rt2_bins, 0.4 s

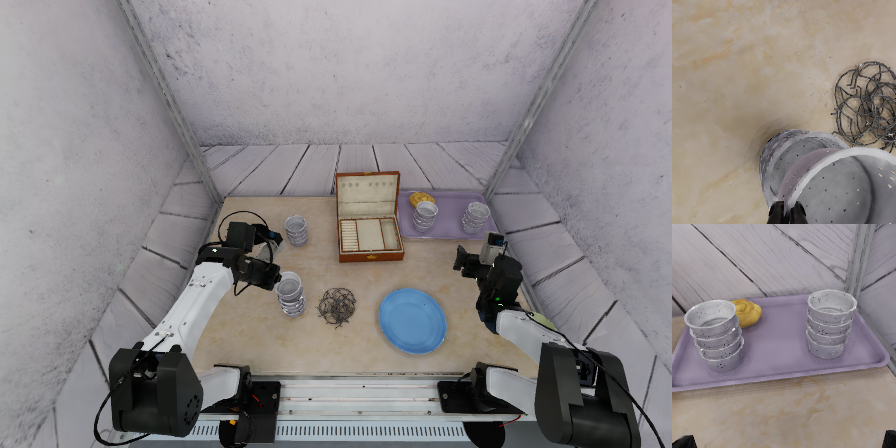R 354 -359 167, 95 -15 -27, -15 -99 0, 92. L 269 225 159, 33 -36 -87, -43 -88 20, 5. Camera -121 50 851, 65 1 -76, 0 -100 -1

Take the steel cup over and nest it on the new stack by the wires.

0 128 128 128 128 128 128 0 128 126 109 128 126 128 255
